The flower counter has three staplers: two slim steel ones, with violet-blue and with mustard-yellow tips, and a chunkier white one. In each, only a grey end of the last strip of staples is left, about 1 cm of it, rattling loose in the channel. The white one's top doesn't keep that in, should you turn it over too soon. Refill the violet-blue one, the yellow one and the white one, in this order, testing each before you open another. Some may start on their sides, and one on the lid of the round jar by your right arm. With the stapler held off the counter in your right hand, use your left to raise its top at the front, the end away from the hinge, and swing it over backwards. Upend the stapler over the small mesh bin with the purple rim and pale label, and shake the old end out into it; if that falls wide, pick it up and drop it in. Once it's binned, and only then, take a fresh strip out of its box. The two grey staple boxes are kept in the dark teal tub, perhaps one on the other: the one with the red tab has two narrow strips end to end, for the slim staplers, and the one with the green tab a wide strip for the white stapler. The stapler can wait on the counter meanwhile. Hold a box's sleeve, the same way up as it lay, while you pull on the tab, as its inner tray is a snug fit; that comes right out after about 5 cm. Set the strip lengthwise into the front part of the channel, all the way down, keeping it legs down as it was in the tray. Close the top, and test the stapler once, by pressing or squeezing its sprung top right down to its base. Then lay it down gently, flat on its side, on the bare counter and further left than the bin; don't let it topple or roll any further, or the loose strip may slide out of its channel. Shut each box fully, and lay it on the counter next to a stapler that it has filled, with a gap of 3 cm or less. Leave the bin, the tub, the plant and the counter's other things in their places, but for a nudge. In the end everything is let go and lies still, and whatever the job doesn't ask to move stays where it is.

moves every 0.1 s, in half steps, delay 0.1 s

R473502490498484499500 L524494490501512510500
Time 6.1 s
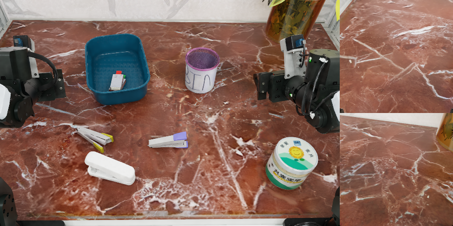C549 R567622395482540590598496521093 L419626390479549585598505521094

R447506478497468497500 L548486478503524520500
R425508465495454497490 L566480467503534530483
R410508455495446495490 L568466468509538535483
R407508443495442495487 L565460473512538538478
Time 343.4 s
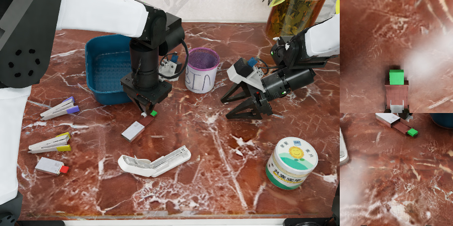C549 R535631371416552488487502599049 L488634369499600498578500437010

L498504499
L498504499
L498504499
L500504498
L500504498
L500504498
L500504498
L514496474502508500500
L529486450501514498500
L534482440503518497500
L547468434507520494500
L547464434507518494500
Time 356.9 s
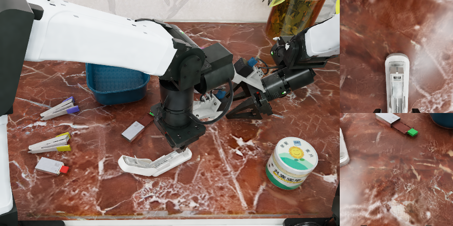C549 R535631371416552488487502599049 L507627341505600504552500414027

hold
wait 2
L490488486513508503508
L479474472527516508508
L466462461538522511520
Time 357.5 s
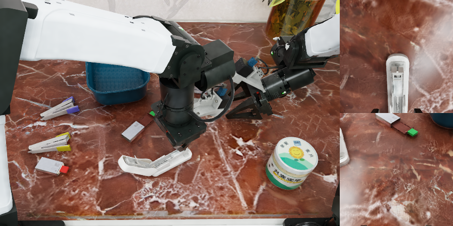C549 R535631371416552488487502599049 L506626340505600506551503414032

L461458460544524512516
R485498473500486500509 L457464470545522514523
R470496446500474500509 L455472478543520516515
R466494440500470500505 L462482489537514515509
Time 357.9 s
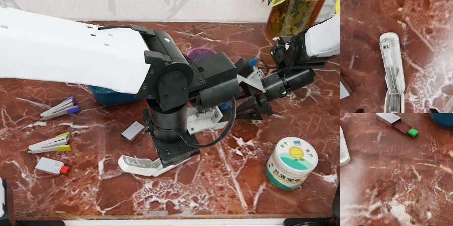C549 R534631370416552487485502599056 L502617331505597524537521410060

R459492428500462500508 L462482489537514515516
R460490421500460500508 L460478487539514515516
R466490430500464500505 L464480486534512514508
R465496437502460500500 L461474485538514513514
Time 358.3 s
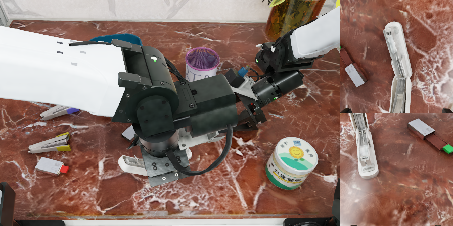C549 R527630359419552471468502595065 L498613327504592539526537411080

R465502443502454500500 L459470484543514514513
R475504459502464500500 L452466475547516515508
R490512468497476497500 L450460475551518514500
R505512478495490495500 L461472493540508511500
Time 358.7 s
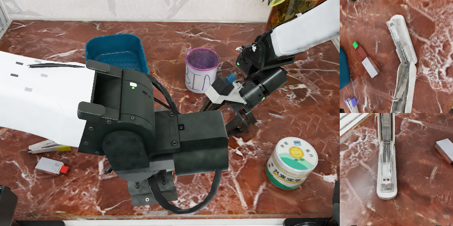C549 R521629352425552458450498587066 L494607321507584554513553416093

R507510486495494495500 L462474497540506511500
R506510490495496495500 L465474499538506511500
R506510490495498495500 L465474492538508511500
R505510495495498495500 L471480499529504507500
